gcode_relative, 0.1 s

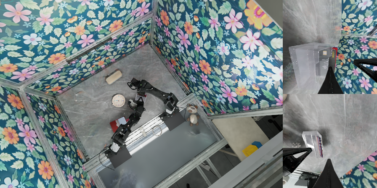R 309 -199 133, 9 -10 -99, 60 -79 14, 0. L 264 -149 67, 70 -60 -39, 29 -26 92, 0. Camera 51 -19 1388, 18 -12 -98, -54 -84 0

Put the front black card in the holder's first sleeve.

T1 G91 G1 X-2.6 Y3.0 Z-7.1 A4.9 B4.0 C0.5 S0.5
